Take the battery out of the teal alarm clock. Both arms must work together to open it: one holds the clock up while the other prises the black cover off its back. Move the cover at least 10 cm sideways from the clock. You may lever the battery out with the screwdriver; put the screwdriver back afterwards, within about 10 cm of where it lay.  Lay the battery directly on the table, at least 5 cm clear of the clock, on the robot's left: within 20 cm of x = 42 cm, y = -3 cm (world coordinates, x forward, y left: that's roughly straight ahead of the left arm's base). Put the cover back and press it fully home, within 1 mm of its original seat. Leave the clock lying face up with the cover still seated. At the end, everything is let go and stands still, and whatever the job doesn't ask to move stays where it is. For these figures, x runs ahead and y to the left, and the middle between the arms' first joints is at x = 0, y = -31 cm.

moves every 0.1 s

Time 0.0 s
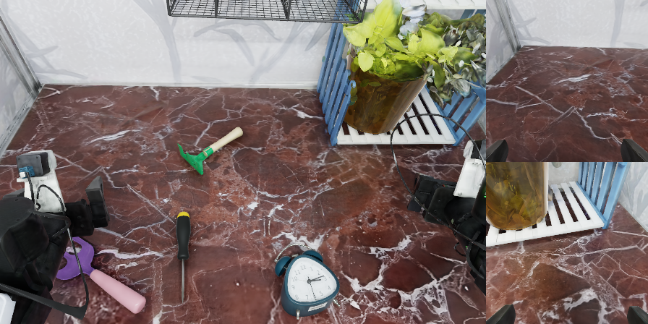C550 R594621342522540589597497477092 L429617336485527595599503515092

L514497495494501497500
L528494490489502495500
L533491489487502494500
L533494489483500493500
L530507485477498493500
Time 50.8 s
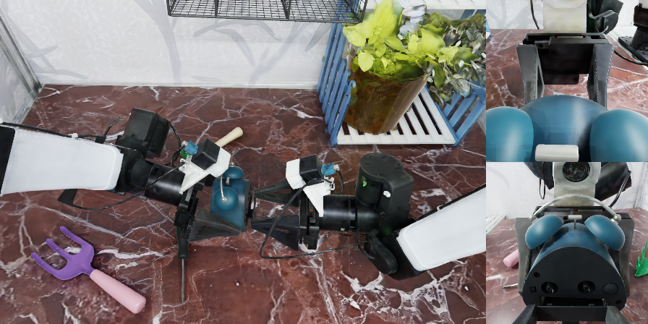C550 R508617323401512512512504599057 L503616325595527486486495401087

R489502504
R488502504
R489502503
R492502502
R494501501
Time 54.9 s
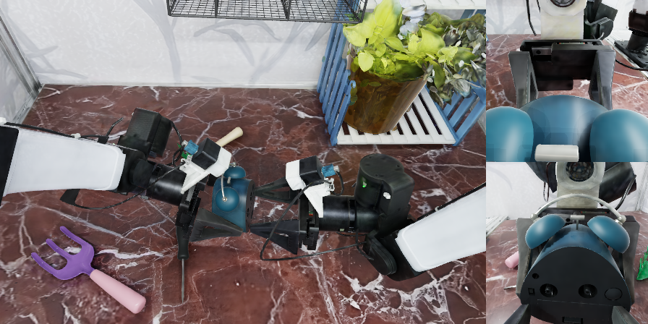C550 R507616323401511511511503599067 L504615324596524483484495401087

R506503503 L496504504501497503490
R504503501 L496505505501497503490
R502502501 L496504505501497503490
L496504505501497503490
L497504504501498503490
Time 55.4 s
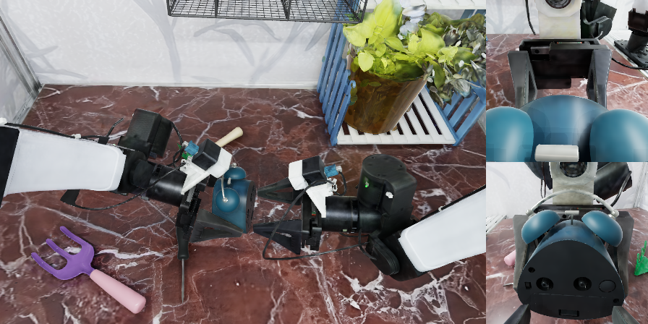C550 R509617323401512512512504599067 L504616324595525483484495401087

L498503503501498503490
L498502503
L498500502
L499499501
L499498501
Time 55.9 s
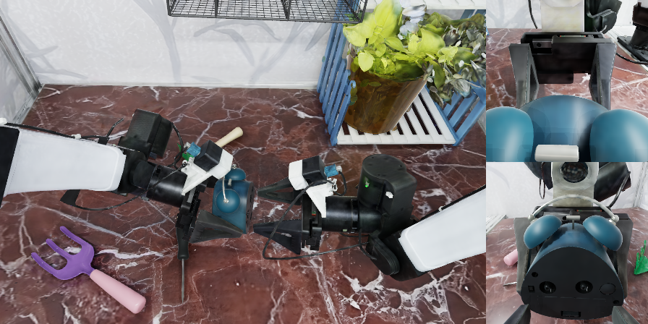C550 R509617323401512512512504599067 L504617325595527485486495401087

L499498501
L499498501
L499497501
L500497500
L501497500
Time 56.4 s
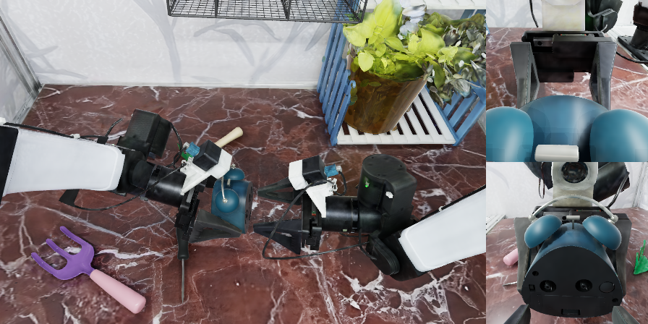C550 R509617323401512512513504599067 L503617325595527485486494401087

L501497500
R499501500500500500495 L501497500
R498503500500499500495 L501497500
R498504500500499500494 L501497500
R497506500500499500494 L501497500
R494506500500499500494 L501498500
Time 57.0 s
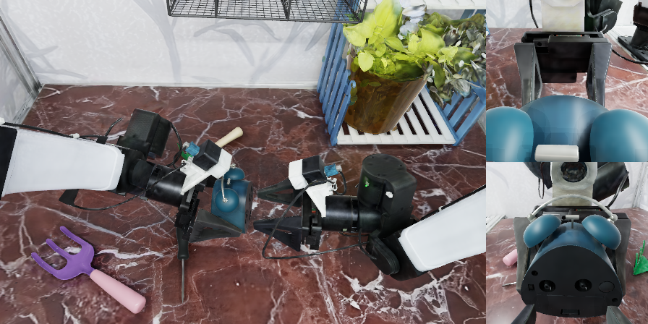C550 R509617323401512512513504599058 L503617325595527485486495401087

R491507501500499500494
R492508501499500500494
R491509500499500500494
R489509499498499499494
R490508499498499499494
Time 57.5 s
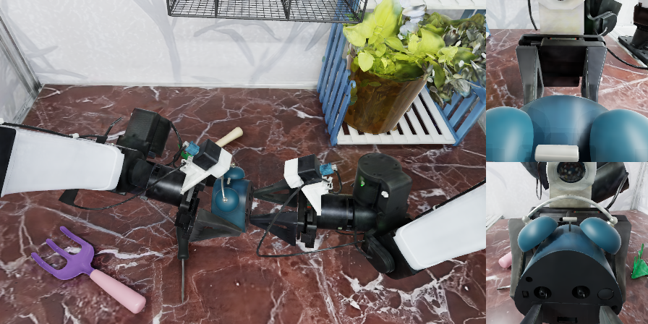C550 R507617324402511513513502599048 L503617325595527485486496401087

R492508499498499499494
R495510498497499499494
R495510497497499499494
R495510496497498499494
R495510496497498499495
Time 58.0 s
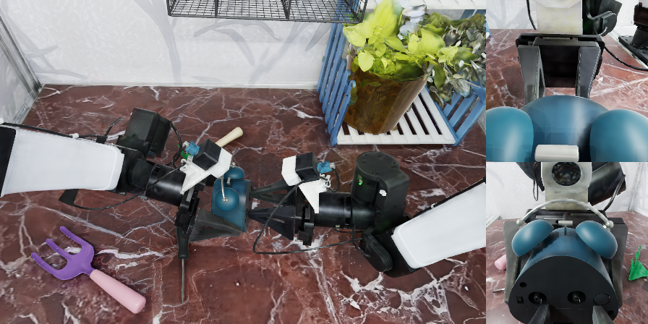C550 R506616325402511514514501599037 L503617325595527485486496401087

R495510495497498499500
R496508494497498499500
R497506494497498500500
R498504495
R499503496 L501498500
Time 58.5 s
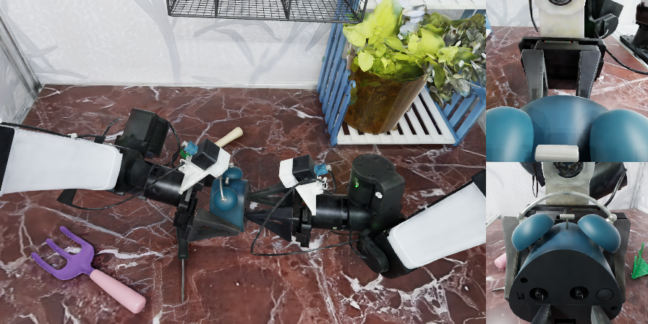C550 R506618325402512514514503599034 L503617325595528486487495401087

R499502496 L501498500
R499502496 L501498500
R499501496 L502498500
R499501497 L502498500
R499501497 L502498500
R499502497 L502498500
R499501497 L501498500
R499501497 L502498500
R500501497 L501498500
R500501497 L501498500
R499501497 L501498500
R510500496 L501498500
R521500495 L501498500
R535496495498499498500 L501498500
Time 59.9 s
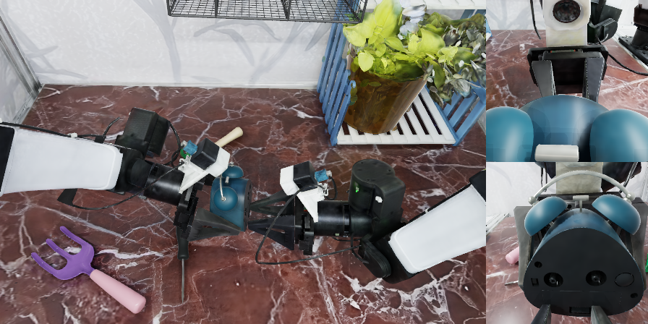C550 R507621321401514508509509599034 L503616325595526485485497401087

R546486505500503498500
R542477515504505499500 L497506501497498503490
R543473517505506499500 L495509500493494507490
R545478514502505497500 L495509498489490511490
R546481513501505496500 L496509497488488513490
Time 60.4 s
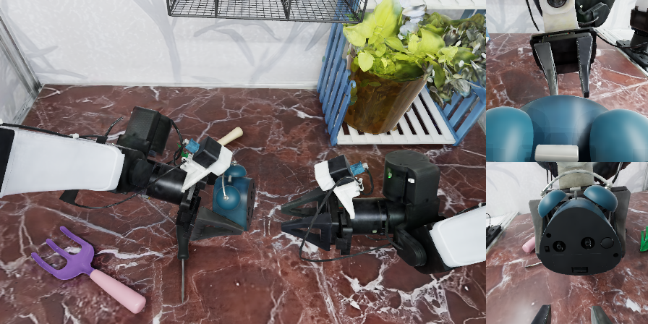C550 R521617320402517506509516598034 L504615324595526485486494401087

R550481513500505497500 L496508497487486515490
R550481512499504497500 L497508498487485516490
R547483511499503498500 L497510498487485516490
R549482509498503498512 L496513498486484517490
R550482504498503499512 L495513499486483517490
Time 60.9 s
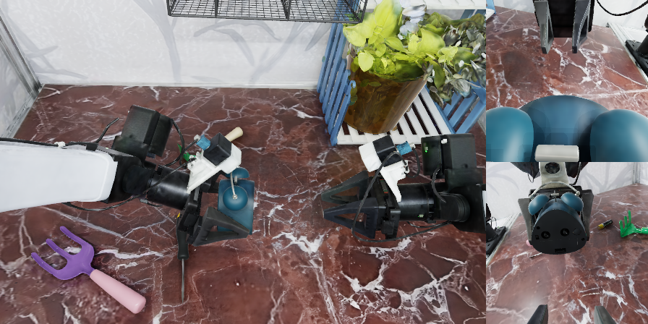C550 R535613323402519506511523597039 L505614322593536491498481402087

R548483501498503499507 L494514499486484517490
R549486497496503500524 L493514498486483517490
R549490494493503501524 L492515497485483518490
R547490491493503501512 L492515496486483517490
R535489489495502501500 L492516496484482518490
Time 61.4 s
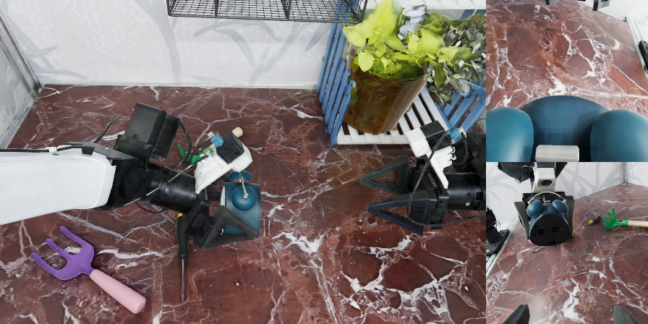C550 R553609326402518509514529595069 L505615321587549498516468407087

R522487488 L491517496483480520490
R512489490 L490517495481479522490
R509492494 L490516495481478523490
R510494499502501498500 L489513498482477523490
R510495501502502498500 L489511499483477523490
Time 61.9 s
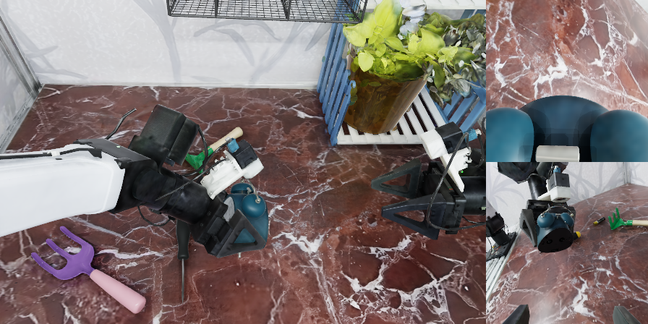C550 R555607323402516507512532594069 L506619317576564499536455418087

R509497501502502498500 L488511499484476523490
R507498501502501498500 L487512498484476523490
R504499500 L486512498484476524490
R501499499 L486512498483477524490
L485514498483477524490
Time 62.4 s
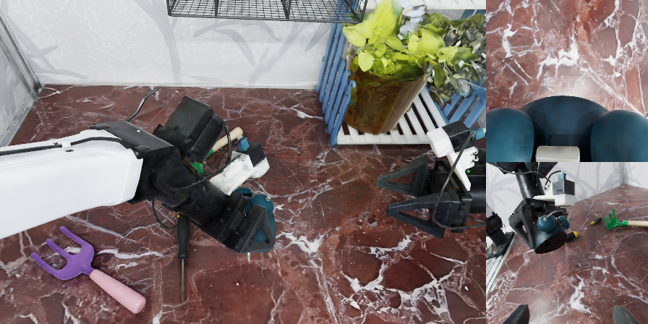C550 R557606324402517509514530594069 L507618314561580499563451439087

L484520496482477525490
L482526493480477527490
L481526492480477527490
L481524492481477527490
L480522491482478527490
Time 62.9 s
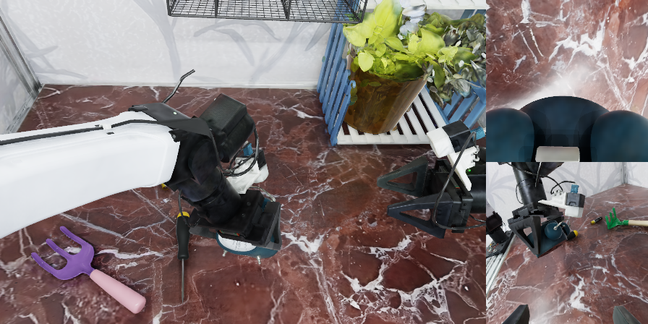C550 R557606324402518508513529595069 L507622312544589490582456464087

L481521490482478527490
L480521490482479527490
L479522489482479528490
L478522488481479529490
L478522487481479529490
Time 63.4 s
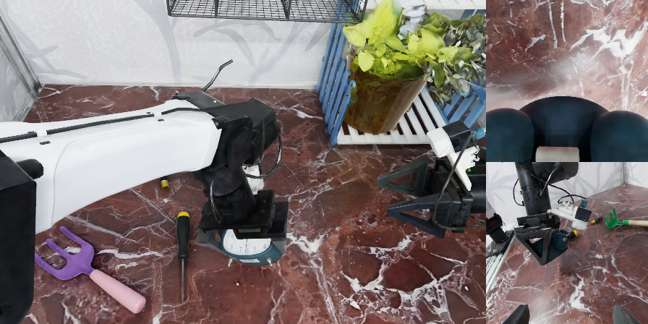C550 R557606324402518508513529595069 L508625310529593479595469490087

L477521485481480529490
L476521485482482528490
L476521485484484527490
L476521487487487523490
L476521488490491520490
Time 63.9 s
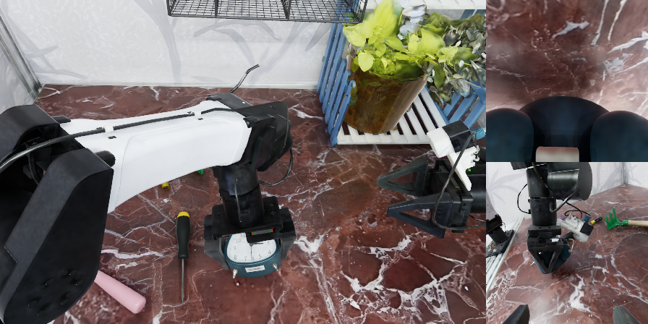C550 R557606324402518508513529595069 L508630308517592466598486511087

L477518490493494518490
L479517493495496515490
L480518494496497514490
L480518494497498513490
L480520494498499513490
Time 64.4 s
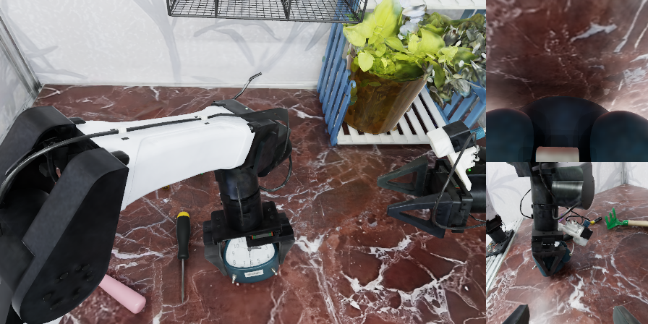C550 R557606324402518509513529595069 L507633307515592464598489515087

L480519494498499513490
L479518493497499513490
L479516493497499513490
L478515493497499513490
L478515493497499513490
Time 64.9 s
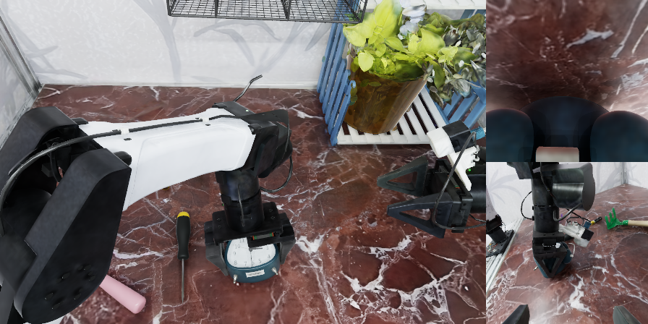C550 R557606324402518509513529595069 L508634307516592464598489515087

L478515493497499513490
L479513493497499512490
L483508495498500510490
L489502497499500506490
L494501499500500503490
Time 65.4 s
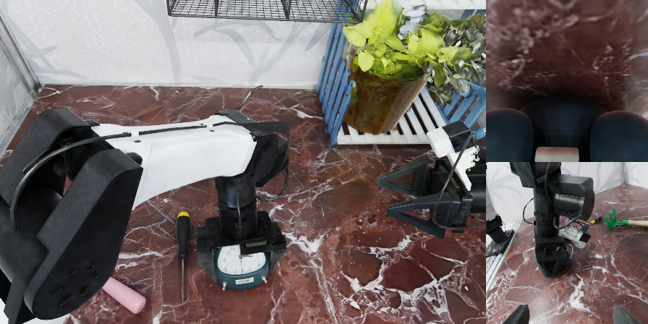C550 R557606324402518509513529595069 L503637306507592462599499516088

L497500500
hold
hold
hold
hold
L501500500500500500514
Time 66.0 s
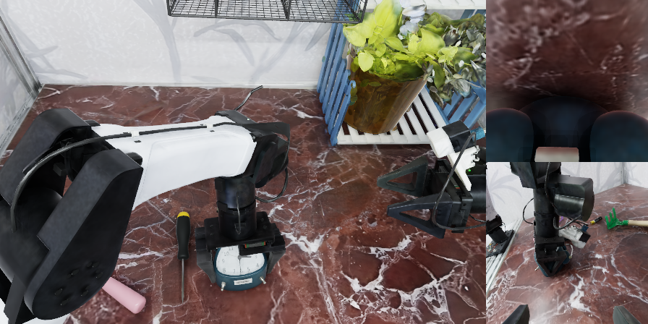C550 R557606324402518508513529595069 L502637305506592462599500516088

L501500500500500500505
hold
hold
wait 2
L500490504
L500481508501500498500
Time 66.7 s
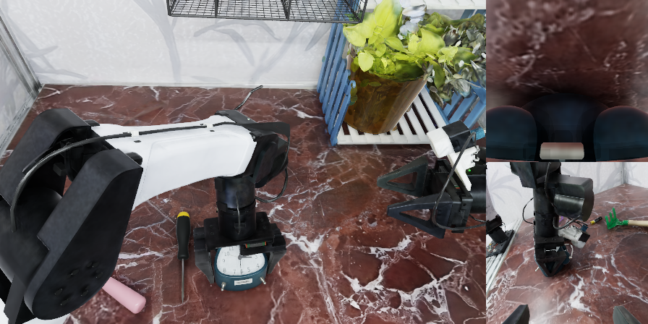C550 R557606324402518508513529595069 L502636305505592461599501516091

L500473511502500498500
L499469513503501497500
L497466513506501496500
L497463513508501493500
L497458512515501489500
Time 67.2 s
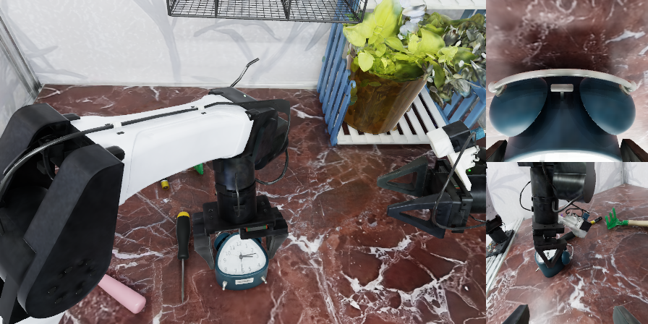C550 R557606324402518508513529595069 L502629308508593464599498516091

L499451513521501485500
L500450513525501482500
L503452517527501480500
L505469517521501485500
L506482517514501490500
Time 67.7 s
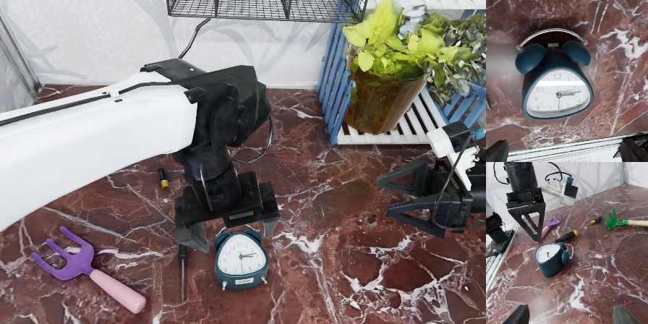C550 R557606324402518508513529595069 L501613309524596485596478514091

L507492516509501494500
L504496512506501496500
L503496510506501497500
L503496510505501497500
L502496508504501497500
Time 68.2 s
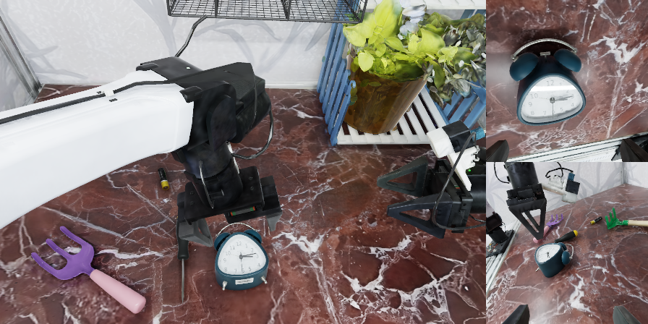C550 R557606324402518508513529595069 L502613311527596488596475513091

L501496506503501498500
L501497503
L501497500
L501497499
L500497499
L500497499
L500497499
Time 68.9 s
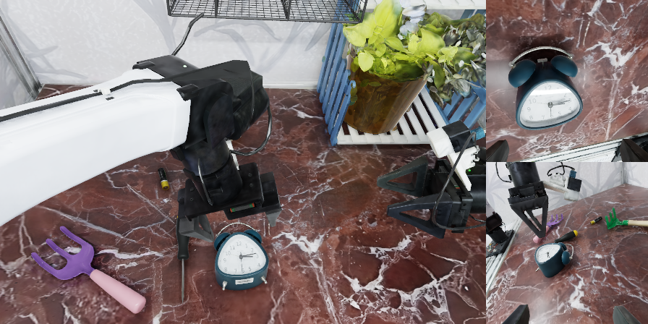C550 R557606324402518508513529595069 L502612312528596490596473512091

L500498499
hold
hold
hold
hold
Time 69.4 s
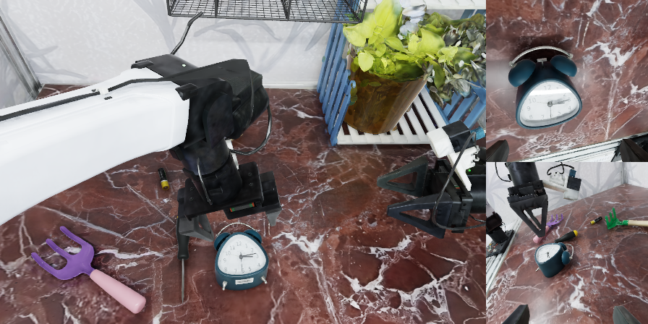C550 R557606324402518508513529595069 L502612312528595490596473511091

hold
hold
hold
hold
hold
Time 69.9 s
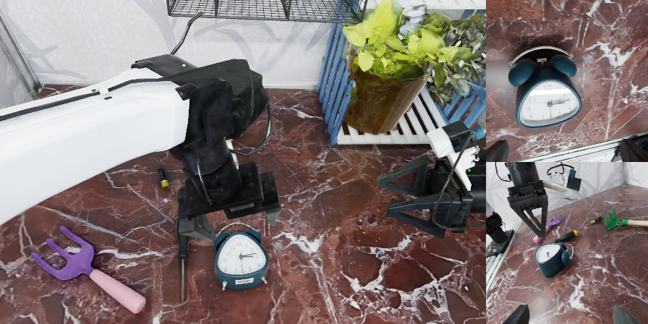C550 R557606324402518508513529595069 L502612312528595490596473511091

hold
hold
hold
hold
hold
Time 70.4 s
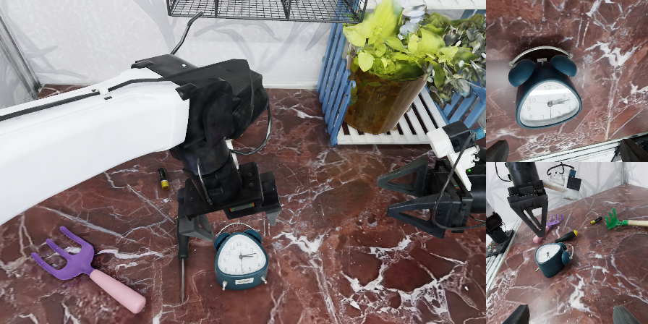C550 R557606324402518509513529595069 L502612312528595490596473511091

done
